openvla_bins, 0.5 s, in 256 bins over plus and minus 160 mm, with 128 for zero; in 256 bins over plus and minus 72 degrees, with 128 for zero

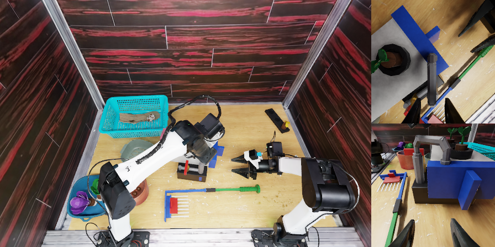R 216 185 855, -97 3 24, 13 -77 62, 45. L 79 122 769, 28 36 89, 69 57 -45, 32. Camera 882, -1 -63 -78

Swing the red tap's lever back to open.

128 128 128 128 128 128 122 117 132 126 126 119 118 87
